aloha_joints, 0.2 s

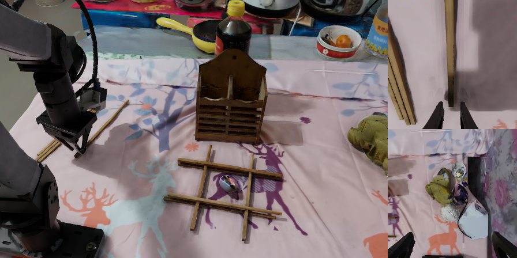R joints -12 78 98 -84 -6 -12, 278 -354 297, 43 0 -90, 1 -100 0, 93. L joints 8 81 40 -49 0 22, 203 339 25, 2 0 -100, -24 -97 0, 22. Camera -238 1 554, 71 14 -69, 19 -98 0
[0.146, 1.406, 0.699, -0.848, 0.002, 0.384, 0.24, -0.217, 1.367, 1.704, -1.468, -0.096, -0.207, 1.00]

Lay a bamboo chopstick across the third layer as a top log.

[0.146, 1.439, 0.684, -0.810, 0.002, 0.383, 0.25, -0.217, 1.367, 1.704, -1.468, -0.096, -0.207, 1.00]
